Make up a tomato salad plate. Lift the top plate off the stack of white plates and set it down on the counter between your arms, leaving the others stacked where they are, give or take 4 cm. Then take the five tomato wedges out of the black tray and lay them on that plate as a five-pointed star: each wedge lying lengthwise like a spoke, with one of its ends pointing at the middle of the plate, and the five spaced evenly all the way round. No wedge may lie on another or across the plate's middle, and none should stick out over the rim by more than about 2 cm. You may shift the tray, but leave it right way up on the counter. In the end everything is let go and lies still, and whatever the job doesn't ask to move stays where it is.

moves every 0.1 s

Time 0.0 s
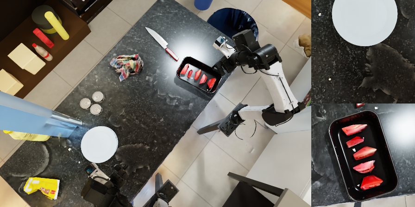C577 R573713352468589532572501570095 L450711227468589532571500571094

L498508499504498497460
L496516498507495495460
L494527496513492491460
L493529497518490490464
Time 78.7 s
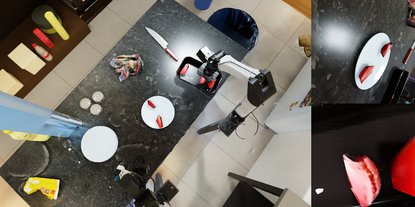C577 R571774354501600500575499433049 L479747244495564577492423564019

R498522504499505499500
R498520503
R499521502
R500518501
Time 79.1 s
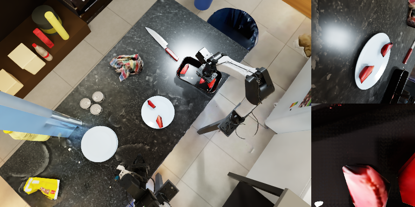C577 R570778355501600500573500431049 L479747244495564577492423564019

R500516500
R500515501
R500516500
R501517499
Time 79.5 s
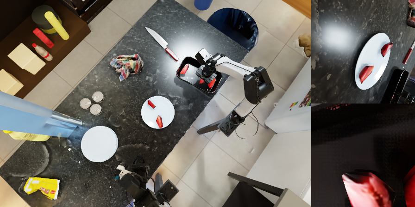C577 R570781355500600501572500431049 L479747244495564577492423564019

R501517499
R501514499
R501512499
R500509499
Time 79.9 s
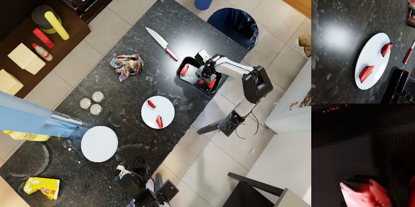C577 R570783355500600501572501431049 L479747244495564577492423564019

R501508499
R501508498
R501508498
R501507499
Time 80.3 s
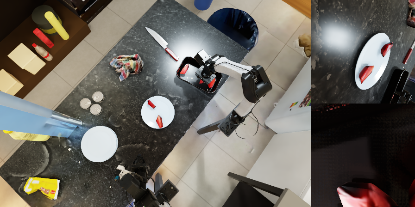C577 R570784355501600500572499431049 L479747244495564577492423564019

R500504499
hold
hold
hold
R500500500500500500495
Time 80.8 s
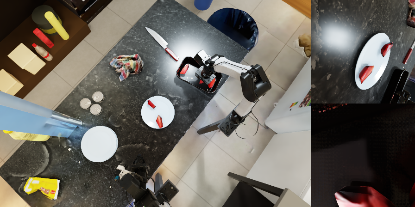C577 R570785355502600499572498431048 L479747244495564577492423564019

R500500500500500500495
R500500500500500500493
R500500500500500500493
R500500500500500500493
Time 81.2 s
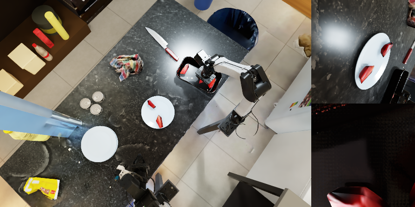C577 R570785355502600499572498431038 L479747244495564577492423564019

R500500500500500500493
R500500500500500500493
R500500500500500500493
R500500500500500500493
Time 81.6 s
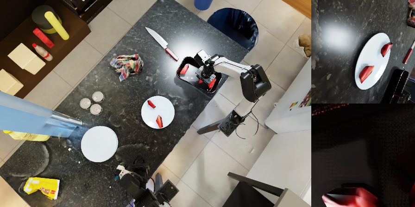C577 R570785355502600499572498431029 L479747244495564577492423564019

R500500500500500500493
R500500500500500500493
R500500500500500500495
R500500500500500500495
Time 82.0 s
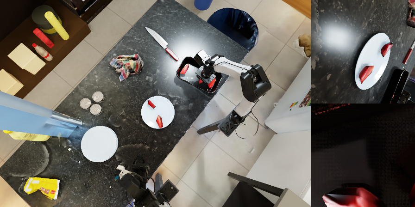C577 R570785355502600499572498431028 L479747244495564577492423564019

R500500500500500500506
hold
R500490500
R500480500
R497461498500503500500
R494444498501507501500
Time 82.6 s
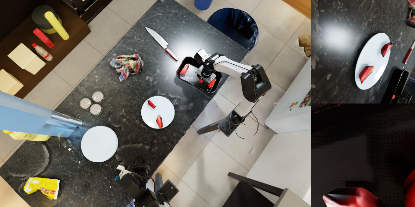C577 R570781355503600498571497430028 L479747244495564577492423564019

R490446495502514501500
R488457489501520501500
R487475482498524499500
R487485481498527499500
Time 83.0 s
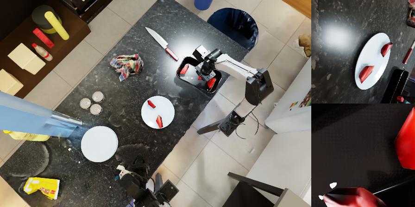C577 R566770354502600499558498418028 L479747244495564577492423564019

R485488485499529500500
R484490488500529501500
R482491489501530501500
R485492492497522504500
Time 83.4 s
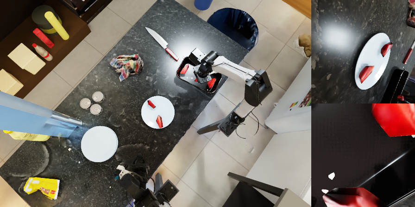C577 R561769350502600499535498406028 L479747244495564577492423564019

R490493495497514503500
R494495497497508503500
R495496496497504502500
R496496496497502502500
